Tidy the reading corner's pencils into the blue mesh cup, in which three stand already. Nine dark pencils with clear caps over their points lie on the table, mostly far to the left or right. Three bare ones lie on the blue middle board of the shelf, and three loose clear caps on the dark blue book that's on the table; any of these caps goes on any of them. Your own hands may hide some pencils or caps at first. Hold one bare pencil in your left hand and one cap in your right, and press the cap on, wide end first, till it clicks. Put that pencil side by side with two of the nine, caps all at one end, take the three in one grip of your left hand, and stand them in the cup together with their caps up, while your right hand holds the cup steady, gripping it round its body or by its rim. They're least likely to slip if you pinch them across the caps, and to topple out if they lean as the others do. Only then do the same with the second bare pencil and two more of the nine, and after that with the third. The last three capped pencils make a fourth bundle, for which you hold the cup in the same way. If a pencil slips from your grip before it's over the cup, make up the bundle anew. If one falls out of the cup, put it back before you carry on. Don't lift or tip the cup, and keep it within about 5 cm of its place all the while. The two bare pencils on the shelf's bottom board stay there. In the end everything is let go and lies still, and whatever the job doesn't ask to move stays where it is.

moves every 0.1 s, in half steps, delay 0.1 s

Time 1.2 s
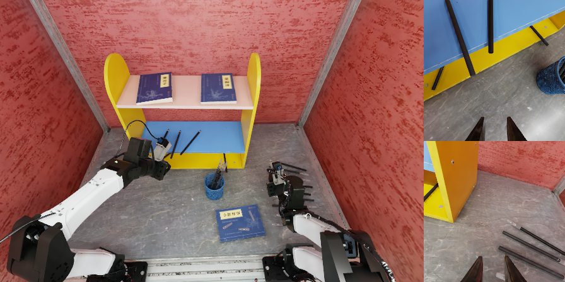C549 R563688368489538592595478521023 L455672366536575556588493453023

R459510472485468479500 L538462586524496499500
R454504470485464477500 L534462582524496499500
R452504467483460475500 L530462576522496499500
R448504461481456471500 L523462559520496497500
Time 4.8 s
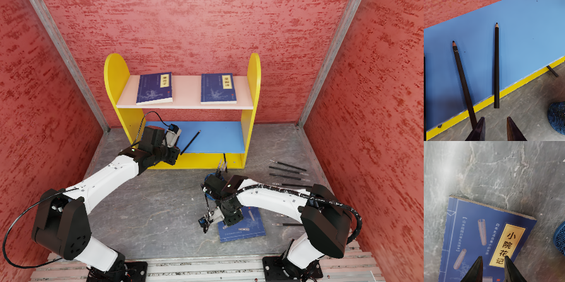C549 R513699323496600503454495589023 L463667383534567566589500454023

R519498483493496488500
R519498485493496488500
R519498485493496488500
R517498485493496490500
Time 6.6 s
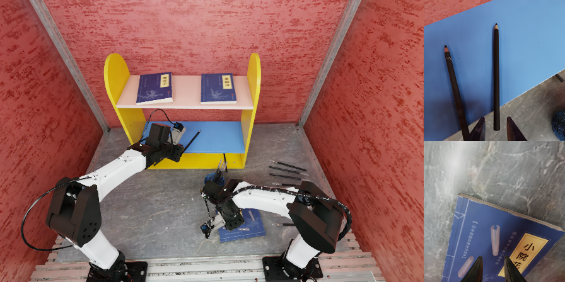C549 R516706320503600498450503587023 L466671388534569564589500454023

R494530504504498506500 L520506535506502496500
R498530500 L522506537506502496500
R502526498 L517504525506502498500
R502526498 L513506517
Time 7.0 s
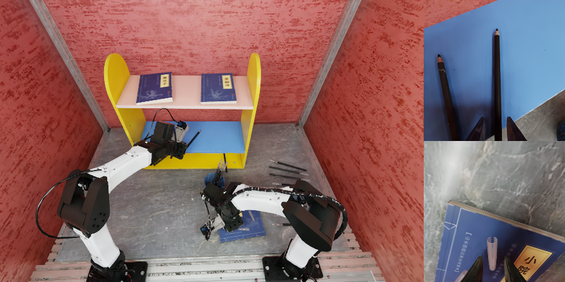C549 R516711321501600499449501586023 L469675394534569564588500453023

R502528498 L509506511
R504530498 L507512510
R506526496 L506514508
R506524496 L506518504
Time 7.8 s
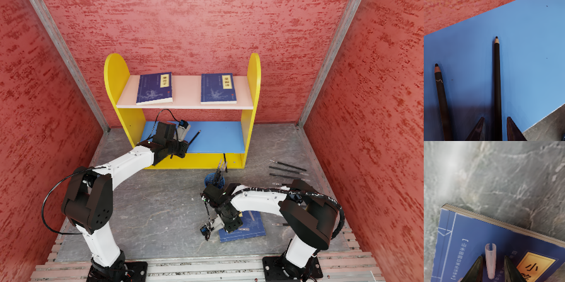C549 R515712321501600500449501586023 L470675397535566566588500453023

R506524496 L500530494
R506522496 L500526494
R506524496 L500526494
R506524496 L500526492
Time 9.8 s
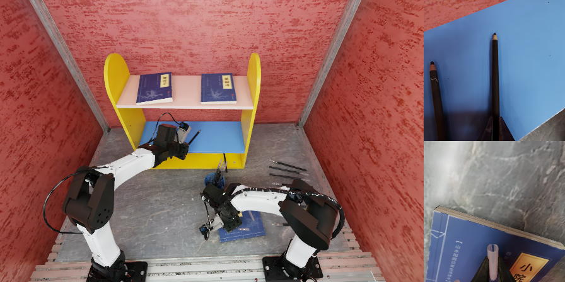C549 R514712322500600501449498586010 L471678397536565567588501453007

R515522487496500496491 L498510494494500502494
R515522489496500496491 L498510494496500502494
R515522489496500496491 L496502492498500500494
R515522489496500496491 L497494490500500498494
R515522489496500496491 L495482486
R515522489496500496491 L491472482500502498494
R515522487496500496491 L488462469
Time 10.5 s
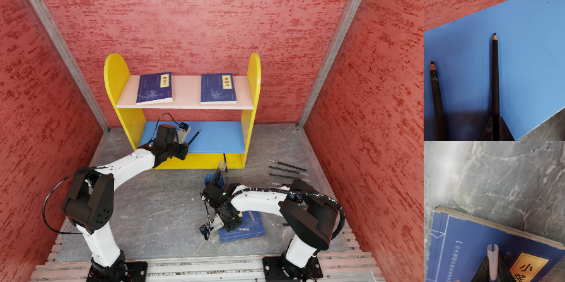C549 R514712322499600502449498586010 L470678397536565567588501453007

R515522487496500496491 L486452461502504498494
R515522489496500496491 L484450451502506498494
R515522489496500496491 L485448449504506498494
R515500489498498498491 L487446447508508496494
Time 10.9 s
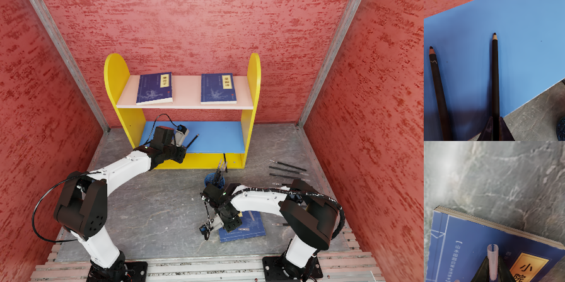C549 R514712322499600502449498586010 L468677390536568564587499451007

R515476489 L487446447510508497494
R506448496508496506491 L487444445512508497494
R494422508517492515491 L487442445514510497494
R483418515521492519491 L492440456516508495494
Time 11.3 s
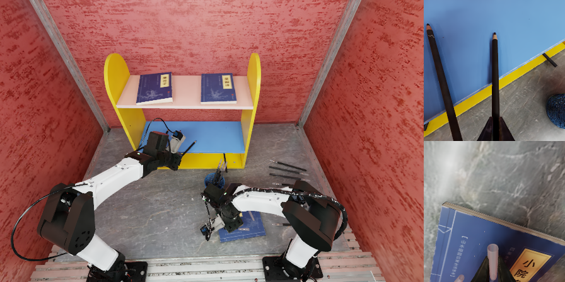C549 R515710321499600502448497585010 L465676379537571560586498449007

R472418529523492519491 L494438456516510495494
R464422538525492519491 L494436456518510495494
R458416546529492522491 L493434450518510493494
R455410554531492526491 L493432446518510493494
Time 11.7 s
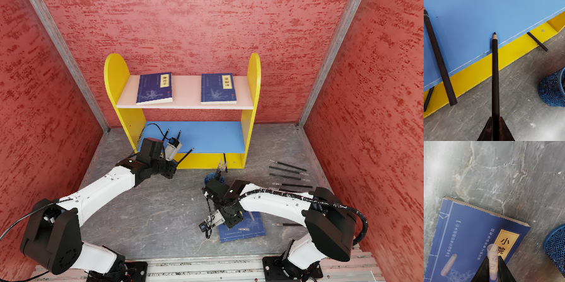C549 R511700324490599511445485582010 L462676369538573557585498447007

R453408560531492526491 L495428448520510493494
R451410564533492528491 L494426452522510491494
R461428552527494521491 L499428472522508491494
R463428562529494526491 L498432468522510491494
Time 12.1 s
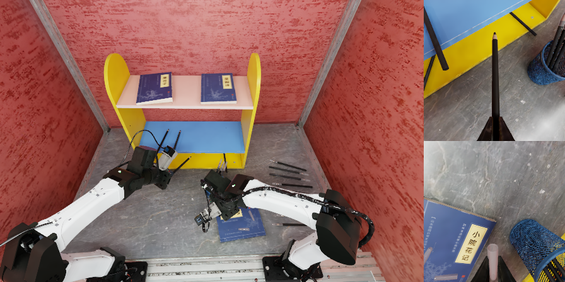C549 R505690330480596520442472577010 L460674357539574554583497444007

R460420572533494530491 L498432460522510491494
R458416576534494532491 L496434454522510491494
R450408582538492536491 L495430450522510491494
R447404587540492538491 L495432450522510491494
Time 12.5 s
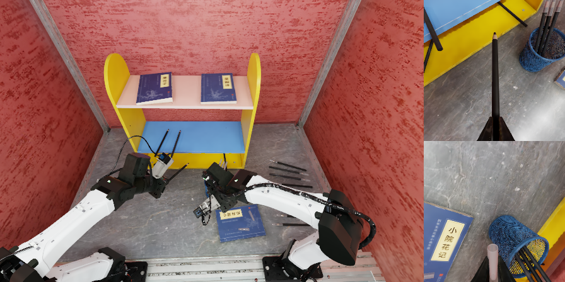C549 R502686336474593527442463572010 L458673349541574553581497441007

R447402591540492540491 L493440448520510493494
R445398593540490540491 L493442446518512493494
R441396593540488542491 L493442448518512493494
R439398589538488540491 L495446450516510493494
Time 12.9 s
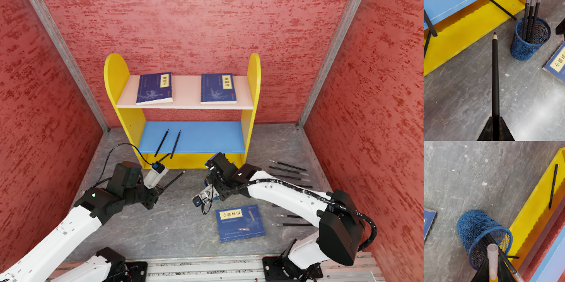C549 R498679347463585537444448564010 L455669338543574552579498438007

R448416571530490534491 L500450466516508493494
R447422557530490534491 L501452474516508493494
R445422547532490536491 L499454482518506491494
R446422545534492536491 L501452484520506491494
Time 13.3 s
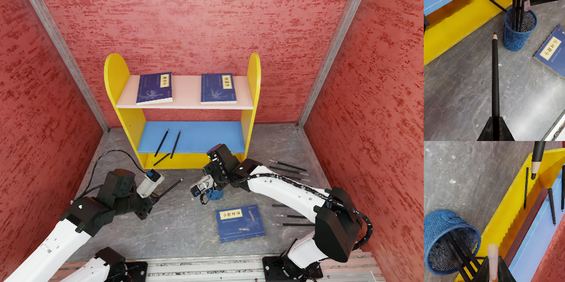C549 R492672356451575544447434554010 L453668328545575549576497435007

R452430540530494534491 L503450488521506489494
R461444526525494529491 L508450500521504489494
R465456512521496525491 L509450511521502489494
R468460504519496523491 L511452517523502489494
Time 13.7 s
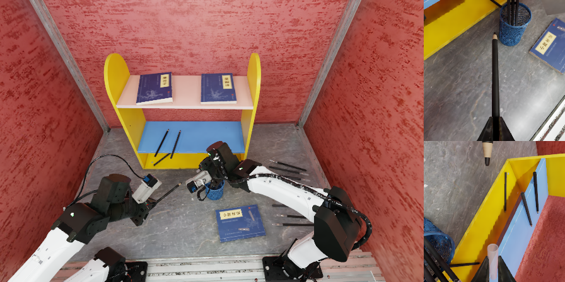C549 R487667360443566549452425545010 L452667324545575548575497434007

R470458502521498523491 L511450521523502489494
R470454500521498523491 L511448521523500489494
R472450503521498525491 L511448521523500489494
R476444507521500525491 L511450521523500489494
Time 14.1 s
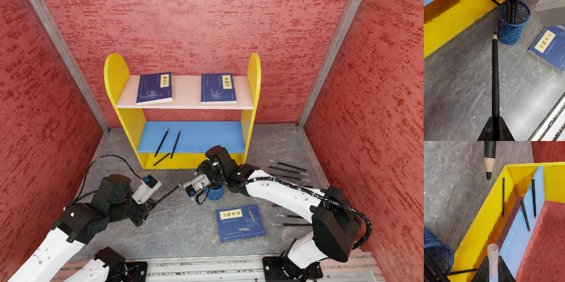C549 R484669358440563549453422542010 L452667323546575548575497433007

R481440511519502523491 L509454522521500489494
R485440511517504521491 L509462520516500493494
R489440513517504519491 L507470514512500495494
R491442514515504519491 L506480508508502496494
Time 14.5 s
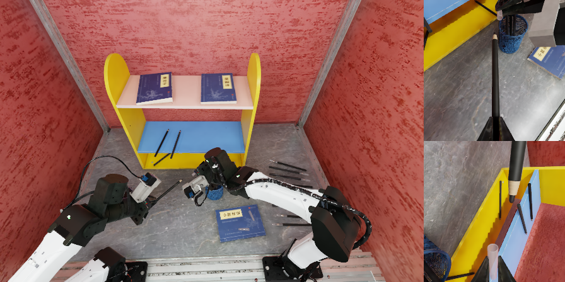C549 R483669357438561550454421540010 L453663325548570553574499433007

R491444514515504519491 L500492504
R491444512515504519491
R493448510513504517491
R494460508509504514491
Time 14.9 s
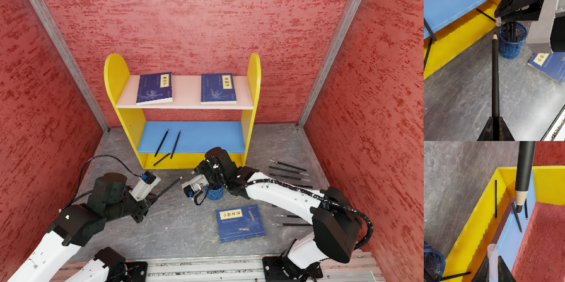C549 R482666358436557552457418537010 L453661326549568554574500433007

R496476506506502508491
R496494504
hold
hold
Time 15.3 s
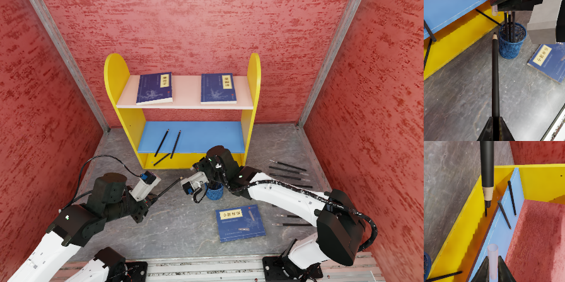C549 R482661359434552555461414534010 L453661326550568554574500432007

R500504500
R500506498
R500506498
R500504500
R500506500
R500504500
R500504500
R500506500
R496506494
R492508492
R489510487
R489510489
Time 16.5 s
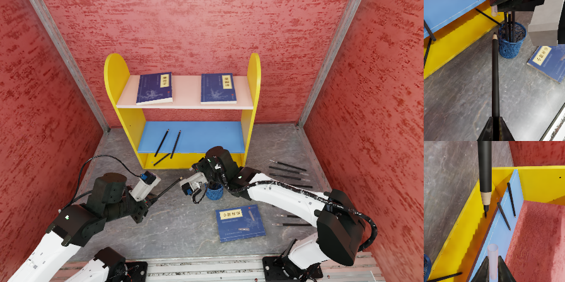C549 R481661358434551555462414534010 L453661326550568554574500432007

R489512489
R488514491
R492512496
R496510500
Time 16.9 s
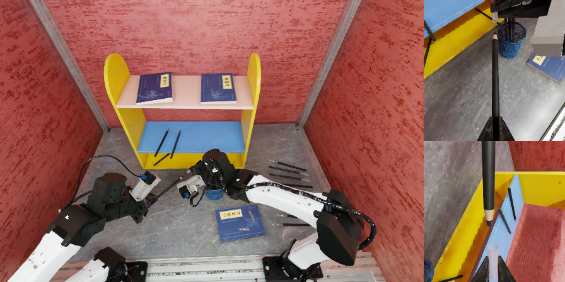C549 R479662355434552554461415534010 L453661326550568554574500432007

R500508504
R500506504
R498506504
R498506504
R498504502
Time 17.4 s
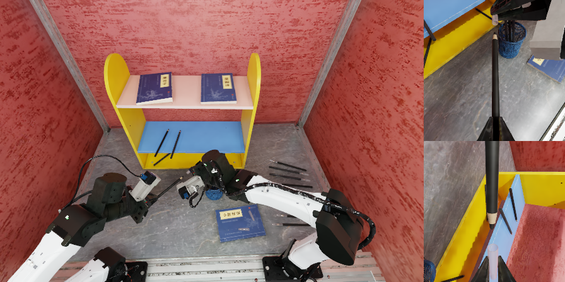C549 R478662355434552554461415535010 L453661326550568554574500432007

hold
hold
hold
hold
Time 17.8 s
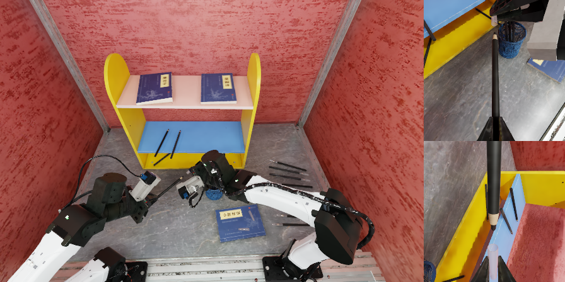C549 R478663356434552554461415535010 L453661326550568554574500432007

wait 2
R498502496
R494504494
R492506492
R492504492
R492504494
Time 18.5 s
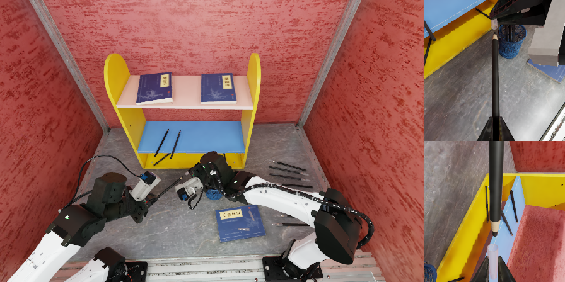C549 R477663354434552554461415535010 L453661326550568554574500432007

R492504494
R492500492
R491496489
R491496489
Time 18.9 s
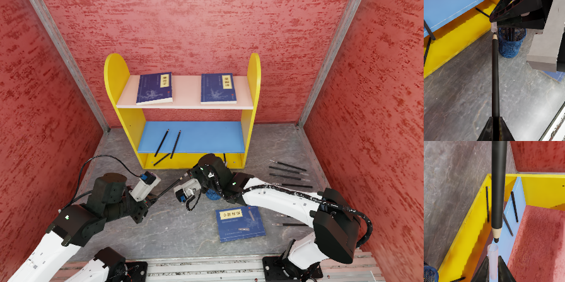C549 R476664353435552555461415535010 L453661325550568554574500432007

R490494491 L502498504
R492494494 L504496504
R494494496 L504496504
R498496498 L504496504
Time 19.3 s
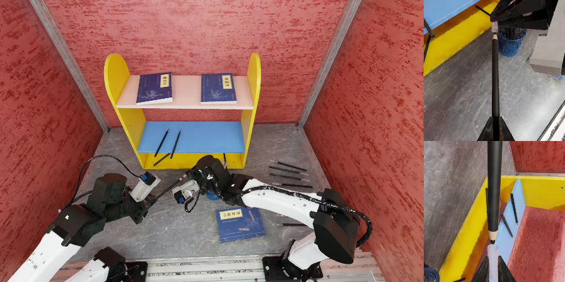C549 R475664352435552555461415535010 L453662325549569553574500433007

R498496500 L504496504
R498496500 L504496504
L504496504
R498496500 L502496504
L502496506
L502496504
hold
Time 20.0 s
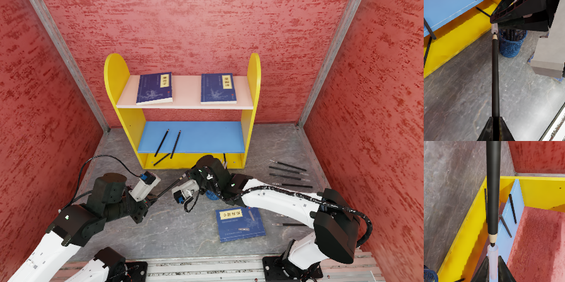C549 R475663352434551555462414534010 L453661326549568554574500433007

R502504498
R502506498
R502506498
R498506496 L500506498502500498494
R494504492 L500510498504500494494
R487504485 L500510498504500496494
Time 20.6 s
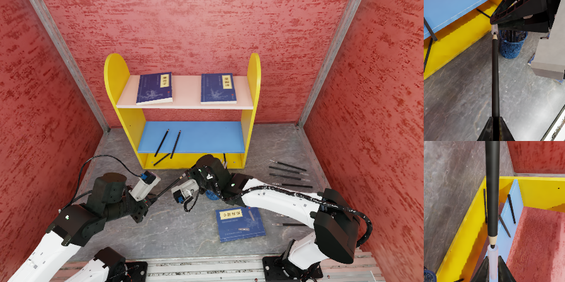C549 R475662352434551555462414534010 L453661326549568555574500433007

R485504481 L500512498
R483502479 L502508498
R485504481 L502506498
R487506481 L502506498
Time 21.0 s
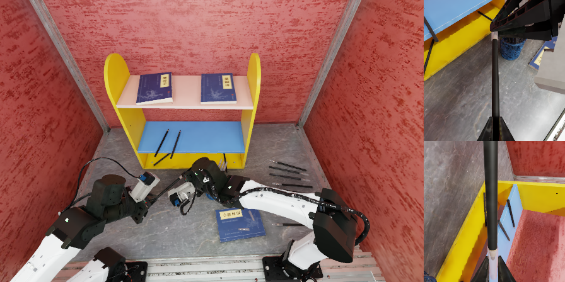C549 R472662350434551555462414534010 L453662326550566556574501433007

R487506481 L502508498
R489506485 L502506498
R489502485 L502504498
R487500483
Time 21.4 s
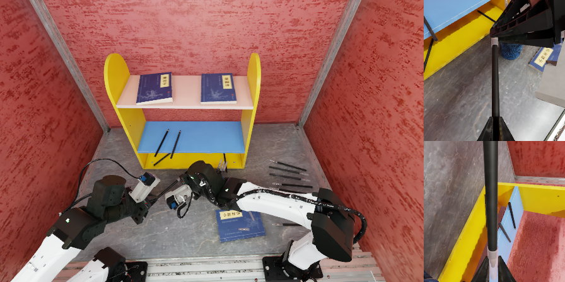C549 R470663348435552556461414534010 L453662326550566556574500433007

R487500483
R491500488
R491500488
R489498487
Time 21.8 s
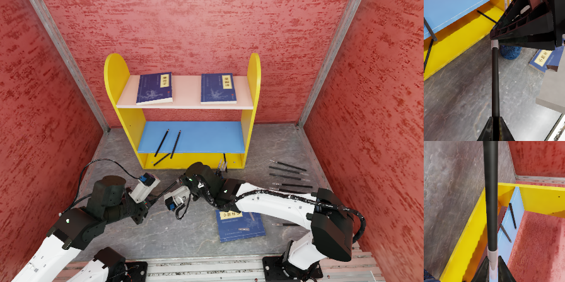C549 R470663347436552556461415535010 L453663326550566556574501433007

R489498489
R489498489
R489498489
R489498489
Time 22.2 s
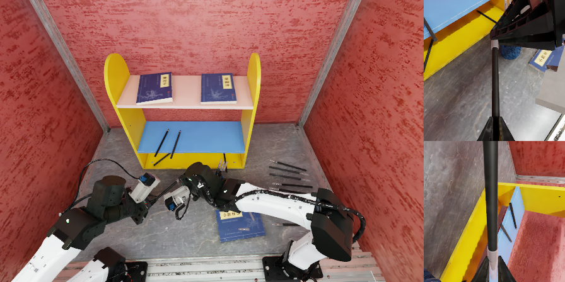C549 R470663347436552556461415535010 L453663326550566556574501433007

R491498489
R490496491
R490496491
R490496491
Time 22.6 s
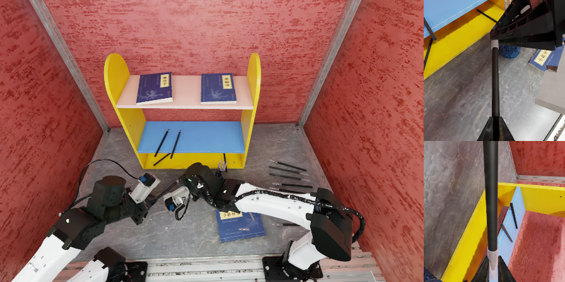C549 R470664346437553556461415535010 L453663326550566556574501433007

R492494494 L502496500
R492494494 L502496502
R492494494 L502496502
R492494494 L502496502
R492494494 L502496502
R492494494 L502496502
R492494494 L504496502
R492494494 L504496502
R492494494500496504523 L502496502
R492494494500496504523 L500496502
